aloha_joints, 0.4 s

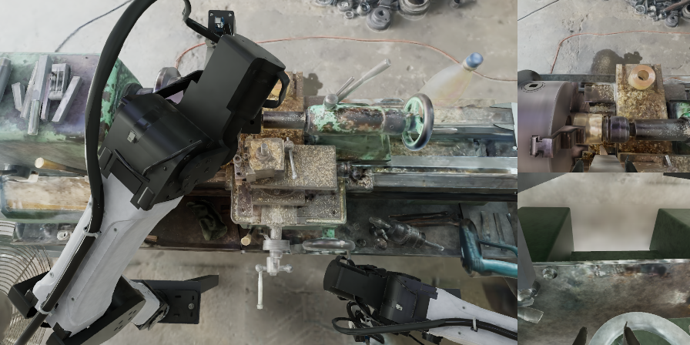R joints 71 67 33 -49 7 -110, 79 -145 963, 15 8 -99, -2 100 8, 22. L joints -40 103 132 -82 -27 -30, 354 111 1301, 72 0 -69, -1 -100 -1, 24. Camera 102 52 1722, 28 2 -96, 2 -100 -2
[-0.706, 1.793, 2.301, -1.423, -0.479, -0.520, 0.26, 1.244, 1.169, 0.571, -0.857, 0.124, -1.914, 0.24]

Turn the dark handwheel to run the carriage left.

[-0.706, 1.793, 2.301, -1.423, -0.479, -0.520, 0.00, 1.125, 0.831, 0.393, -0.724, -0.003, -1.982, 0.22]
